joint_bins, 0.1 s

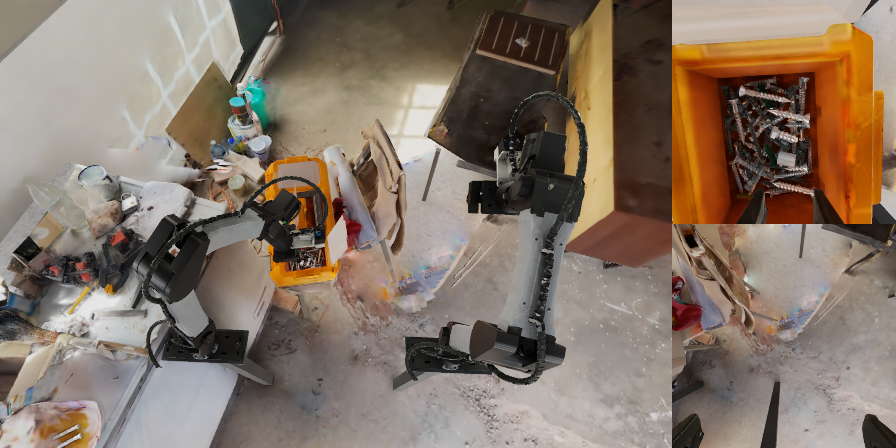R joints -12 76 99 -84 -5 -11, 272 -353 324, 49 -1 -87, 0 -100 1, 93. L joints -33 101 57 -36 16 49, 255 93 29, 0 -32 -95, -99 -11 4, 29. Camera -157 -46 1000, 47 3 -88, 4 -100 -1

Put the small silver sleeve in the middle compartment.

128 128 128 128 128 128 255 128 132 125 135 128 128 77
